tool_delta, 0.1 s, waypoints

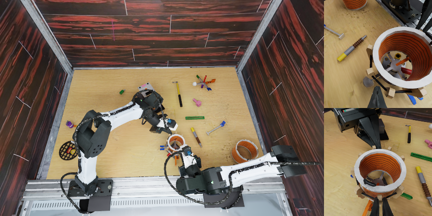R 102 820 232, -36 45 82, 91 -2 41, 5. L 51 834 342, 69 64 -35, -48 4 -88, 0. Camera 936, 1 86 50, 100 -1 0

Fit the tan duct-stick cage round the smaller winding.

R498498501500498502495 L507493513502498499500
